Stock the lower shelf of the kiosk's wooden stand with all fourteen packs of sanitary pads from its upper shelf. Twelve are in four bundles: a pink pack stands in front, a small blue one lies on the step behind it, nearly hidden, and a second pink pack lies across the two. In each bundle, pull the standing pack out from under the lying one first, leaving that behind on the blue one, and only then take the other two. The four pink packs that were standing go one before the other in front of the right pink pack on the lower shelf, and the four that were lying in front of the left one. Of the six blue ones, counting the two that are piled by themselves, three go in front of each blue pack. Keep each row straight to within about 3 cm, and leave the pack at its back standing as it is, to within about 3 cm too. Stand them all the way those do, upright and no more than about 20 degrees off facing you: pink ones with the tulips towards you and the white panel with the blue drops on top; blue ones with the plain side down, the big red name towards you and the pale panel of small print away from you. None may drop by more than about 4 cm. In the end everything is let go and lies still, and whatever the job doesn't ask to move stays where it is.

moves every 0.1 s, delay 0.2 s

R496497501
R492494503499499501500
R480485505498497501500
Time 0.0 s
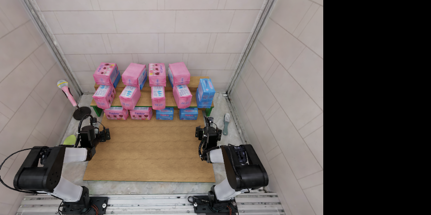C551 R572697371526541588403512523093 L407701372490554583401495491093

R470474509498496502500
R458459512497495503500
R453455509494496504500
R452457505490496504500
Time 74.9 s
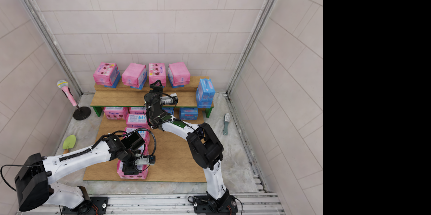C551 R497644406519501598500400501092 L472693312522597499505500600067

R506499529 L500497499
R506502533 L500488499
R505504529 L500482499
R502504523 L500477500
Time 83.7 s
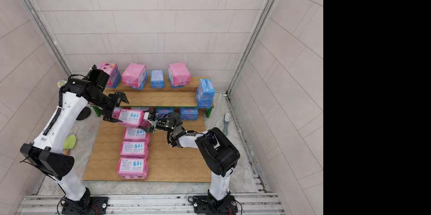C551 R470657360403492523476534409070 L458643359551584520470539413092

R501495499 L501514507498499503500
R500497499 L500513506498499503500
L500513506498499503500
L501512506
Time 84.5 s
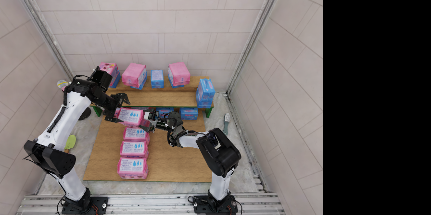C551 R471655360403491523475535410070 L458647362549585519470537412092

hold
L501503500
L503506501
L506513503500500499500
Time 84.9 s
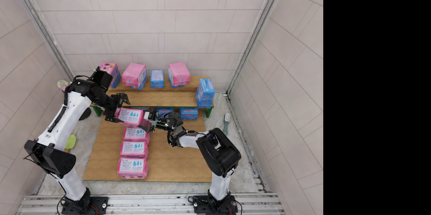C551 R471655360403491523475535410070 L458647362548585519470537412092

L509515505
L509514506
L509507506503500498500
L507504506503500498500
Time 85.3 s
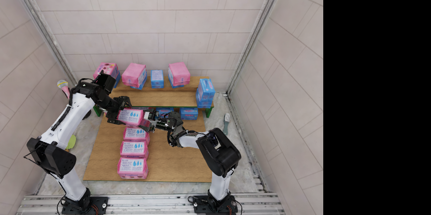C551 R471655360403491523475535410070 L460653362548586517470534411092

L506503505503500498500
L505502504
L505502503
L505502503
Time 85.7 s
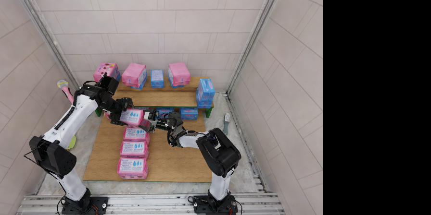C551 R471655360403491523475535410070 L462657363549586517470535411092

L505502502
L503500502
L502498501
L501497501
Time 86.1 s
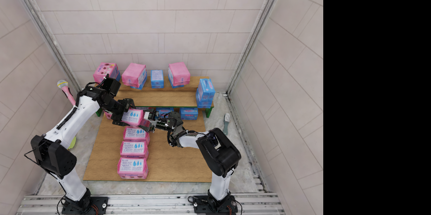C551 R471655360403491523475535410070 L463659364549585518470536412092

L500497500
L500498499
L500498499
L500497499
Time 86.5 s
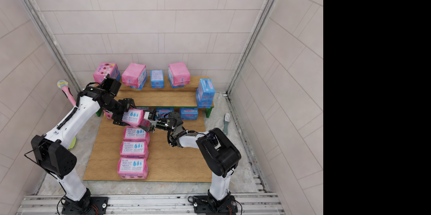C551 R471655360403491523475535410070 L464659364550585519470537412092

L500496499
L500496499
L500496500
L500496499
L500496500
L500497500
L500496499
L500497500
L500497500
L500498500
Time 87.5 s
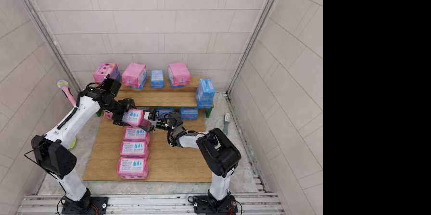C551 R471655360403491523475535410070 L464659364549585519470537412092

hold
hold
L500499500500500500460
L500499500500500500460
L501498502501500500460
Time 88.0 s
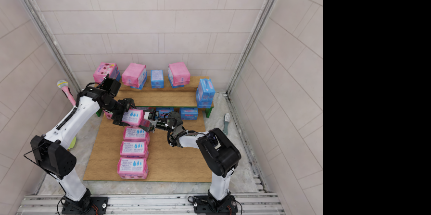C551 R471655360403491524475535410070 L464659364549585519470536412083

L500498501501500500460
L500498501501500500460
L500499501501500500460
hold
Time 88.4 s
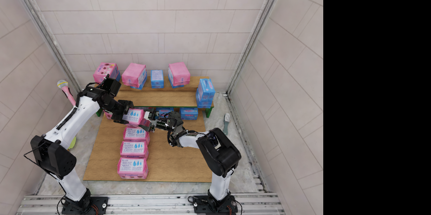C551 R471655360403491524474535410070 L464659364549585519471536411070

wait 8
R500501500499500500525
R500501500499500500525
R500501500499500500521
hold
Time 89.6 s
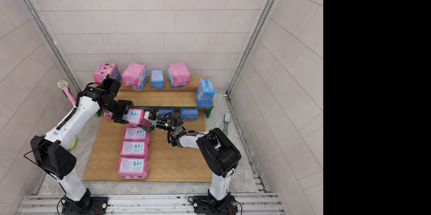C551 R471655360403491523475536410082 L464659364549585519471537412070

hold
hold
R503501500
R506502500
R516503497
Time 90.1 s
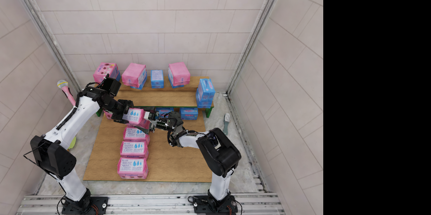C551 R471655360403491523475535410092 L464658365549585520471537412070

R526505493
R536505490 L497500500
R539503489 L493499502499499501490
R541498494499503500500 L480498507498497502490
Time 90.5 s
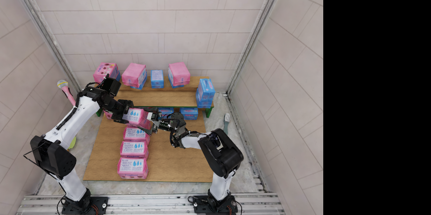C551 R476656359403492524475534409092 L464658365549585520471537412070

R541495501497507499500 L469496511496495503490
R528495502497505499500 L472498511497495503490
R526496507495507498500 L469507509493495504490
R528502513492508497500 L466517507488494506490
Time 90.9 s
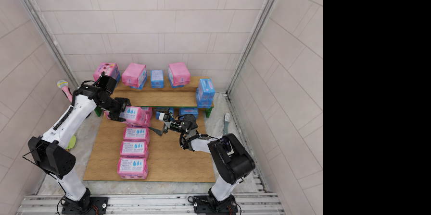C551 R489654359405490529469535411092 L459655367548585523475539411070

R535503517490510496500 L459518509486493507490
R528504514491508497500 L466516508489494506490
R527504513491508497500 L465518505488494506490
R528504514490509497500 L463520503487494506490
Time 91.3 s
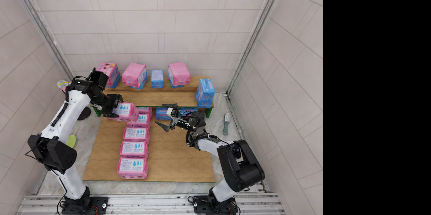C551 R499649364408492539461533414092 L448654371544587523481534408070

R535499517490511497500 L458522506486493506490
R528498514493509498500 L464522504487494506490
R528496514493509498500 L467526502486495506490
R530497516493510498500 L469529501486495506490
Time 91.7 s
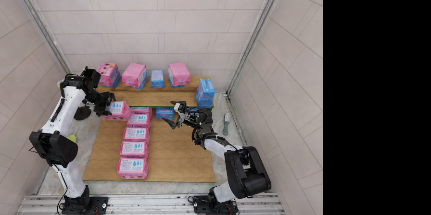C551 R509648368413496548453528417092 L438656374539590520487527405070

R533495517492511498500 L469530501486495506490
R535493517493511498500 L472540503484494506490
R533494516493511497500 L477547505483495507490
R527498513494509498500 L489554506483496505490
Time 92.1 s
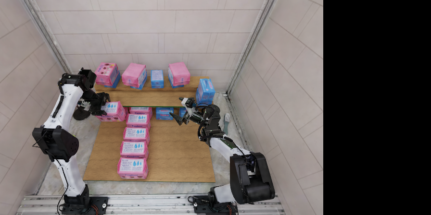C551 R518646372417499556446525420092 L431660375535592516491520402070

R520500509495507498500 L497557506484497504490
R512503506496504498500 L499545503488498503490
R507502504498503498500 L499543502490498502490
R504500503500502498500 L499542502492498502490
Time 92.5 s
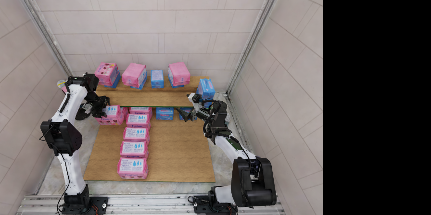C551 R527643375423503564438520424092 L426672379530595506494508400070

R503500502 L500543501492498502490
R503499502 L499542501492499502490
R503498502 L499538501492499501490
R502498502 L498535500493499501490
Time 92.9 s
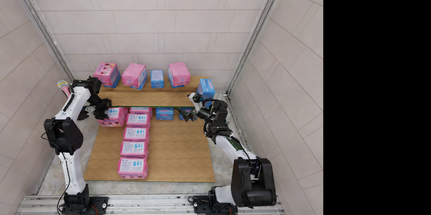C551 R528644376423505564438519424092 L426680381530595505495507400070

R501498502 L498532498493499501490
L498531496492499502490
L498528496492499502490
L497529495492499502490
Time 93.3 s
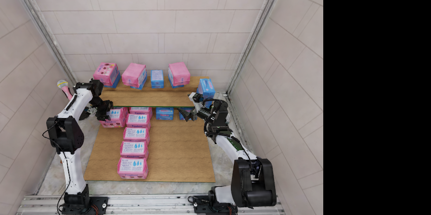C551 R528644376424505565437521425092 L427685383530595506495507400070

L498530493491499502490
L498529492491499501490
L498526492491499501490
L498524492492499501490
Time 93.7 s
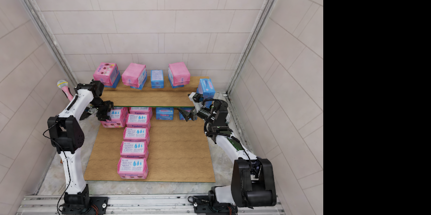C551 R528644376424505565437521425092 L427687384530595506495508400070

L498522491492499502490
L498522491491499502490
L498520491491499502490
L498519491491499501490
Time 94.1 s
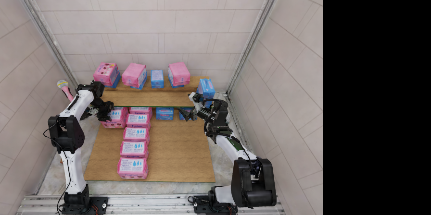C551 R528643376424505565437521425092 L427688384530595506495508400070

L498516491492499501490
L499509492494499501490
L499503494497500501490
L499501496
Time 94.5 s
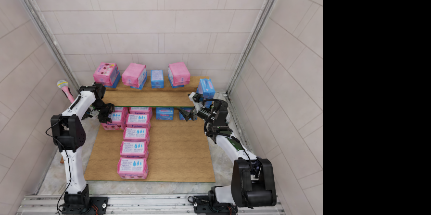C551 R528643376424505565437521425092 L426693383529596501496502400070

L500500497
hold
hold
hold
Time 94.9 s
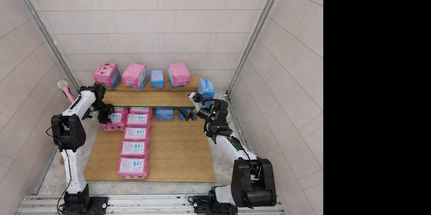C551 R528643376424505565437521425092 L426693382528596499496501400070

hold
hold
hold
L500499501501500500514
L500499501501500500512
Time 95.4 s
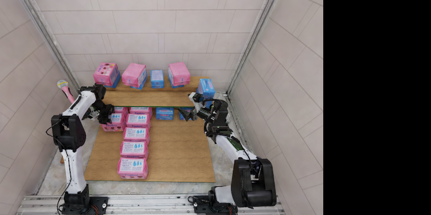C551 R528643376424505565437521425092 L426693381528596499496500400070

L500499501501500500511
L500498501
L500498501
L500498501
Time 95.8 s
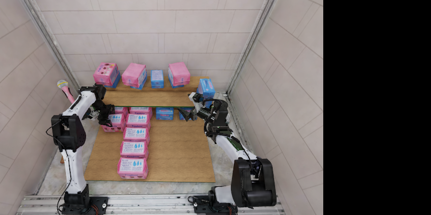C551 R528643376424505565437521425092 L426694381528596498496500400081

L500496502
L500493502
L500481502
L500469501
L500460501502501501500
L500462496501502502500
L500470492501504505500
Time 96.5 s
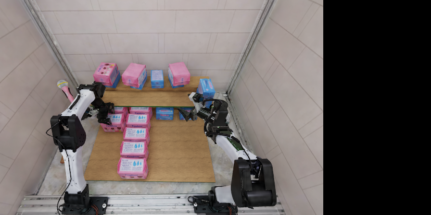C551 R528643376424505565437521425092 L426688382528596501496502400081

L499479488501507508500
L498481488504511513500
L497477490509514516500
L496476493512516518500
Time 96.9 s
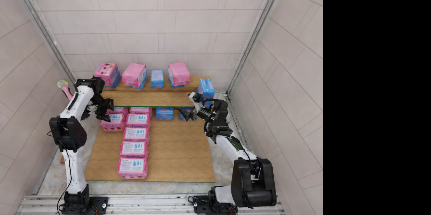C551 R528643376424505565437521425092 L427680381525597501492504400081

L494480497513517519500
L494487505513517520500
L494492510513518521500
L496495513513518522500
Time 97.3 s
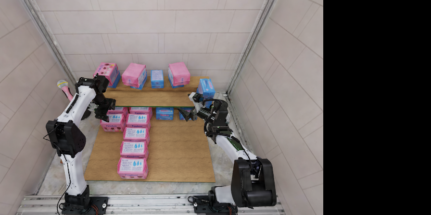C551 R528643376424505565437521425092 L428674378512599507477509403081

L496494515513518522500
L497492517514518522500
L497491519514518522500
L498491519514518523500
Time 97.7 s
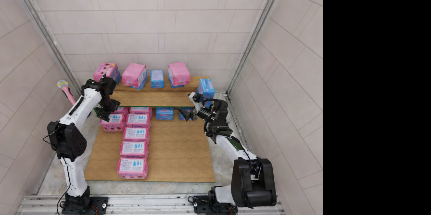C551 R528643376424505565437521425092 L430675378494599515455511411081

L500490519514518523500
L501488519514517523500
L501486519514517523500
L502483519514517524500
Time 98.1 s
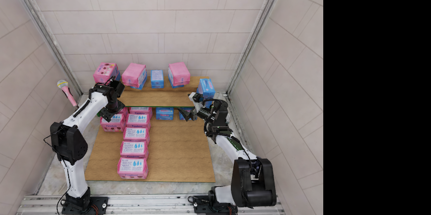C551 R528643376424505565437521425092 L431675380481595525439508421081

L502482518514516524500
L504480517513516524500
L504479517513516524500
L505477517513515524500
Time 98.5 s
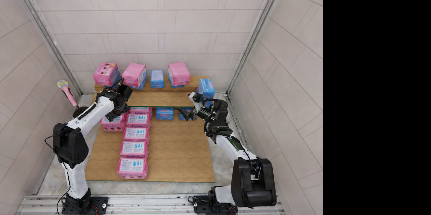C551 R528643376424505565437521425092 L435675383467586539422498437081

L506476516513515525500
L508474517513514525500
L510473517513514525500
L511472518512513525500
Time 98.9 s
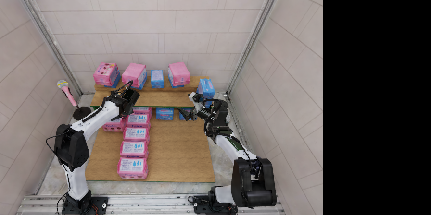C551 R528643376424505565437521425092 L439673385457575551414484452081

L512472518512513526500
L514471519511512526500
L515472519510512527500
L517472520509511527500
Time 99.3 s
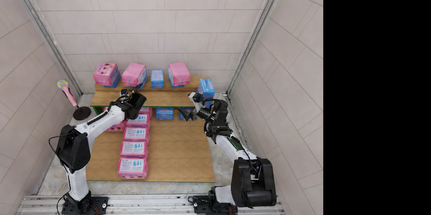C551 R528643376424505565437521425092 L444670388452560564412466465081

L519476521508510528500
L521478521506508528500
L523483521504507529500
L524485521502506529500
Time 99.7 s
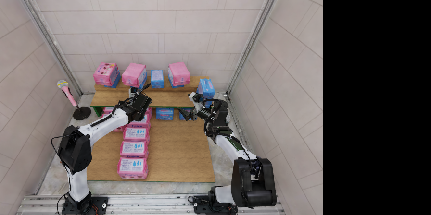C551 R528643376424505565437521425092 L449663391450546573417450474081

L525480521503506529500
L525472519503506527500
L525469517502505526500
L525469514501505526500
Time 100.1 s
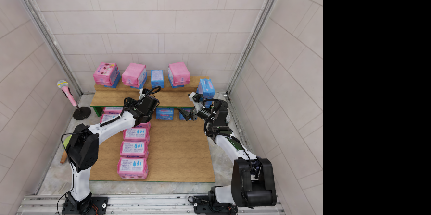C551 R528643376424505565437521425092 L458661395447530579435425485081

L525469512500505526500
L523470509499505526500
L522471508498505526500
L519473508497505525500
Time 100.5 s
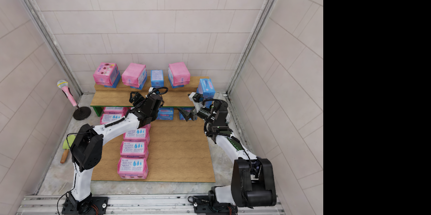C551 R528643376424505565437521425092 L465653398448518584457410493081

L517477508497504525500
L513482509497503523500
L510486509498502521500
L506491510499501516500
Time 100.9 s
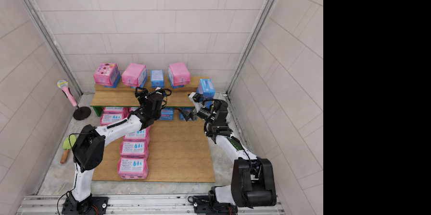C551 R528643376424505565437521425092 L471647399451510587480402500081

L503494512500500512500
L501498512501500508500
L499499513501500504500
L499498513
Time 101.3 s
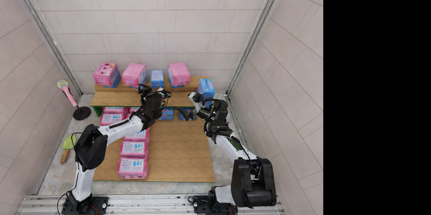C551 R528643376424505565437521425092 L473643400452503588501400505081

L497497514503500499500
L497497513504500498500
L499497512504500497500
L501496510505500496500
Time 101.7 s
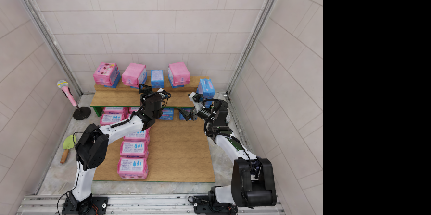C551 R528643376424505565437521425092 L473644401451503587506400507081

L502496509505501496500
L501496509505501496500
L501496508505501496500
L501497507504500496500
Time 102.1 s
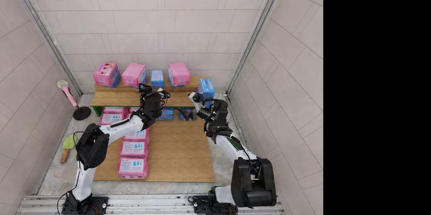C551 R528643376424505565437521425092 L472644402451502587507400507081

L500497505503500497500
L500497502502500498500
L500498501
hold
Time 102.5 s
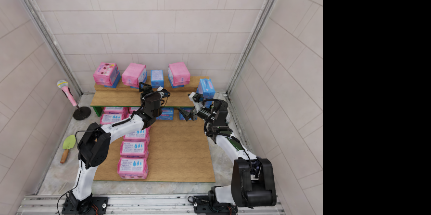C551 R528643376424505565437521425092 L472644404451501587505400504081

hold
hold
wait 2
L497501505500500500512
L495501509499500500512
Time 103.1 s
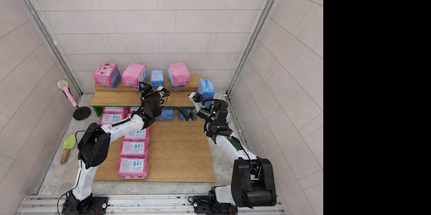C551 R528643376424505565437521425092 L472643404452501587504400503081

L489501520499500500506
L486501525
L488503522
L491505519
